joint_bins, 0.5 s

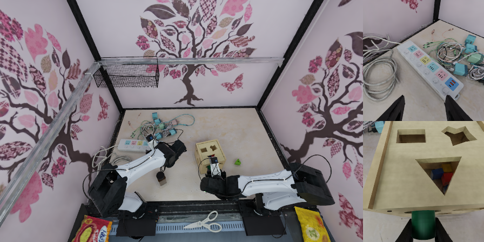R joints 78 79 33 -21 49 58, 176 -77 93, 79 11 -60, 15 -99 2, 28. L joints -43 80 52 -57 -61 -83, 271 248 178, 64 60 -48, 68 -73 -1, 52. Camera -139 85 884, 65 -1 -76, -2 -100 -1

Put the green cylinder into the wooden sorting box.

127 129 129 128 127 128 106 128 128 128 128 128 128 141
